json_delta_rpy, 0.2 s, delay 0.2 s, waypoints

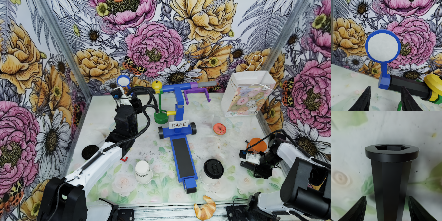R 188 -395 22, 1 4 -100, 87 -50 -1, 62. L 424 215 322, 99 10 -1, 10 -93 35, 44. Camera -109 72 860, 64 -2 -77, -3 -100 0

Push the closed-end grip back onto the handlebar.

{"right": {"position": {"x": 2.4, "y": 0.1, "z": -1.3}, "rotation": {"roll": 0.3, "pitch": -0.3, "yaw": -0.2}, "grip": 0.67}, "left": {"position": {"x": 0.0, "y": 0.1, "z": -0.3}, "rotation": {"roll": -0.1, "pitch": 0.1, "yaw": 0.0}}}
